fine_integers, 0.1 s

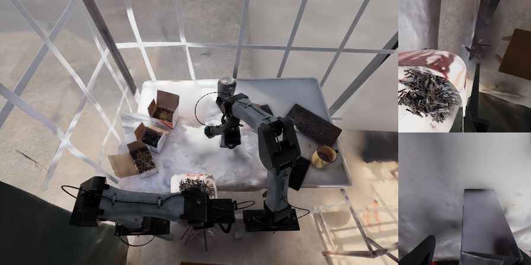R 335 -119 59, -9 -4 -100, 100 0 -9, 74. L 25 14 124, 20 -10 -98, -97 -14 -18, 3. Camera -105 26 906, 50 -1 -87, -3 -100 -1
33469,-11894,5900,-21915,-21961,1425,7411,2542,1400,12360,-23122,20197,-3336,263

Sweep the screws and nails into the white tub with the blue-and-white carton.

34209,-12443,11848,-22181,-22239,310,7536,6320,2353,12395,-22744,20893,-3218,0
